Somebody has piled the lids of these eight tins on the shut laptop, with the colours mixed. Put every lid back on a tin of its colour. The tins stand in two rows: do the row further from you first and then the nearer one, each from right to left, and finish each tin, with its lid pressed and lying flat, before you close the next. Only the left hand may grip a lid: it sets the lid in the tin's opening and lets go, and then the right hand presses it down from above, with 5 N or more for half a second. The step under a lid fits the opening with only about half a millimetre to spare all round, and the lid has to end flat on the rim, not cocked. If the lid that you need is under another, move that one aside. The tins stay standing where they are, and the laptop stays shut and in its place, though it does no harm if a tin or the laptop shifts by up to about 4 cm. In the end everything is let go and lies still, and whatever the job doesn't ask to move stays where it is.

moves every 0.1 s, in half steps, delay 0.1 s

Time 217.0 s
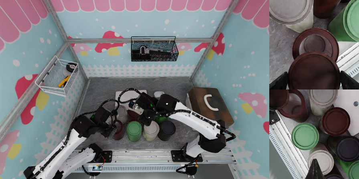C551 R510656319467593517546500589000 L462677312522594527580499440088

L494500504505496498500
L496498505
L500498504
L502498505
L502498505
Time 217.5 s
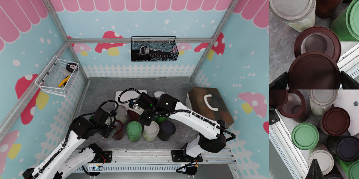C551 R510656319467593517546500589000 L461677312521593529581500441088

hold
hold
hold
hold
hold
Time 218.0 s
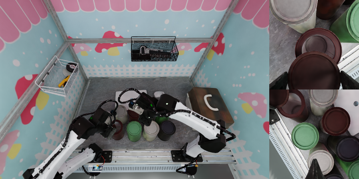C551 R510656319467593517546500589000 L461677312521593530581500442088

L506500502499502502509
L510500506
L520500514499504502500
L530500522
L535498526497506501500
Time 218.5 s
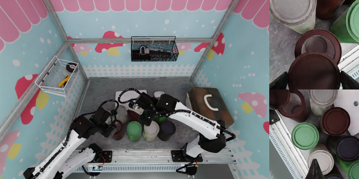C551 R510656319467593517546500589000 L463677313521593529580500440088

L535492526
L529486524503504499500
L527486519503504499500
L521488517500502500500
L516490515
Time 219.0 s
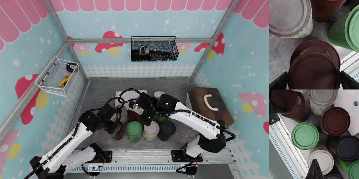C551 R510656319467593517546500589000 L467679317519595525579500438088

L513494511499500502500
L509496505499500502500
L507496505497500501500
L507498505
L507496503
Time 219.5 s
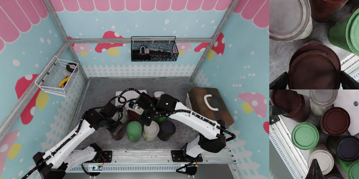C551 R510656319467593517546500589000 L468680318518596523578500438088

L507494503
L506494500
L506494500
L504494500
L504494501
L504494501
L504494501
L503494499
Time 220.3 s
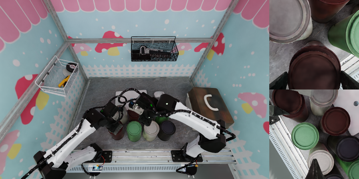C551 R510656319467593517546500589000 L469680319518596523578500438088

hold
hold
hold
hold
L497502497497500503500
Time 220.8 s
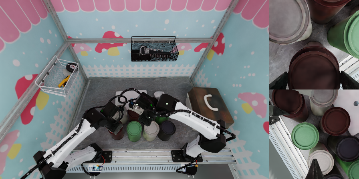C551 R510656319467593517546500589000 L469679319518595523578500438088

L495502496
L497506497
L497508497497500503500
L498512499
L498516499494500504500
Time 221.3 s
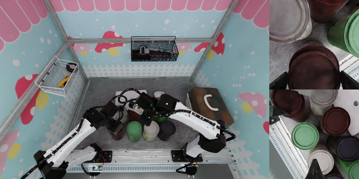C551 R510656319467593517546500589000 L469680319517596522578500438088

L500518500493500506500
L500520500493500506500
L500520500493500506500
L498518499493500506500
L498516499496500505500
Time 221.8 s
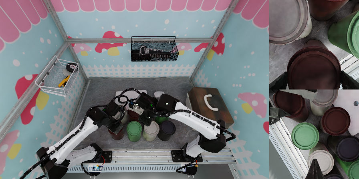C551 R510656319467593517546500589000 L469682319515597519578500438088

L498512499
L496510499
L496510499
L496510499
L496510499
L496510499
L496510499
L498508499
L498506499
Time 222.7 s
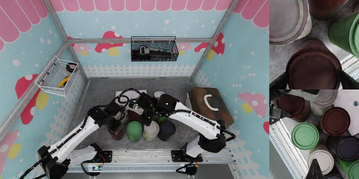C551 R510656319467593517546500589000 L469683319514597518578500438088

hold
hold
hold
hold
hold
R500500500500500500490 L500498500500500500514
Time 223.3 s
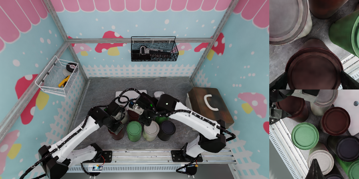C551 R510656319467593517546500589000 L469683319513598517578501438088

L500498500501500498512
L500496500501500498507
L501492498503500497500
L503474499510500491500
L502456501517500485500
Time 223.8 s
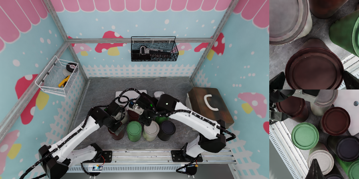C551 R510656319467593517546500589000 L469684319513598517579501438099

L502430501517500485500
L503412503513500488500
L498422512509496493500
L486448518504490495500
L465468529498482499500
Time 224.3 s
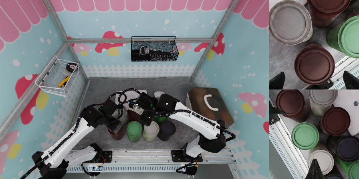C551 R510656319467593517546500589000 L470673320520595526579501438099

L450468545498474499500
L449456555503472497500
L452452557506474496500
R487502499500498500500 L455452555506474496500
R475506499501496503500 L454452557507474494500
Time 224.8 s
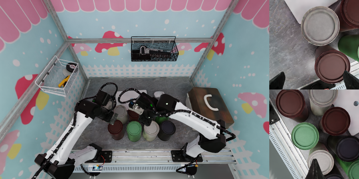C551 R510656319467593517546500589000 L460668329512595529589502455099

R449512498501494503500 L454452557507474494500
R426518501501492503500 L452450557509474493500
R406520500502490505500 L453450559511472494500
R397514501503490508500 L453450561513468494500
R399506500505492510500 L452458563511464494500
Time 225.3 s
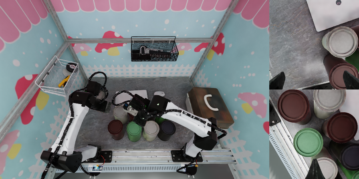C551 R504660319468594515543500590000 L449660341506594535597503476099

R399502501504492512500 L449464564508458495500
R401506500505492510500 L452492558500464496500
R401510500503492510500 L454512553493472497500
R402516498503490508500 L465522536490484498500
R403520497502490507500 L475516527494490498500
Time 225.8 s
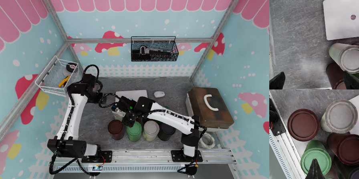C551 R485663319464592514537501593000 L439659353500594533600501498099

R410532495501490503500 L487498516
R417542493500492500500 L493488512
R435558492498492493500 L496486511505498498500
R450568491496492488500 L498486512
R467566491496494488500 L498486512505500498500
